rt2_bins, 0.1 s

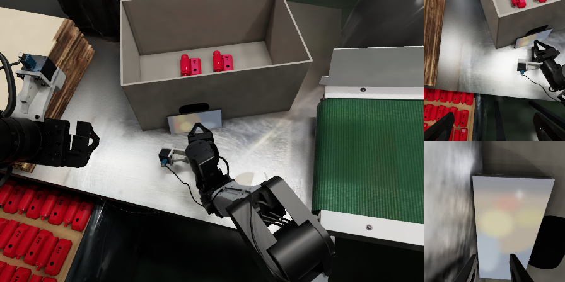R 468 87 32, 90 27 -33, 31 12 94, 38. L 276 271 303, 48 -1 -88, -1 -100 0, 94. Camera 102 -1 702, 45 6 -89, 14 -99 0

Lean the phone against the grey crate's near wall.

0 128 128 128 128 128 128 151 128 128 128 128 128 128 0
